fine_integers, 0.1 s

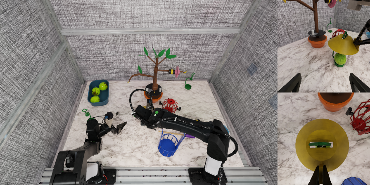R 285 14 150, 58 0 -81, -1 -100 -1, 6. L 286 187 149, 66 -74 -13, -75 -67 0, 83. Camera -123 70 887, 64 0 -77, 0 -100 -1
28538,1433,15043,-29839,225,-9590,595,28595,18666,14857,18471,-8302,16244,8267

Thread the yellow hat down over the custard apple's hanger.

28444,1543,14842,-29815,231,-9603,0,28587,18668,14860,18470,-8300,16248,8212
